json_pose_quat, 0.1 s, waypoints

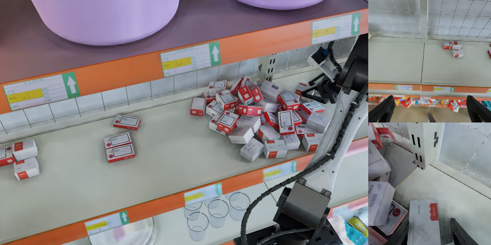R 387 -603 27, 65 45 -61, 58 -81 2, 52. L 109 354 239, 85 0 -53, 2 -100 4, 93. Camera -244 3 737, 64 -22 -73, -33 -94 0
{"right": {"position": [0.387, -0.603, 0.027], "rotation": [0.124, -0.854, -0.278, -0.422], "gripper": 0.052}, "left": {"position": [0.109, 0.354, 0.239], "rotation": [0.012, 0.874, 0.020, 0.486], "gripper": 0.093}}

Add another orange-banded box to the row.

{"right": {"position": [0.390, -0.600, 0.030], "rotation": [0.133, -0.850, -0.267, -0.435], "gripper": 0.050}}
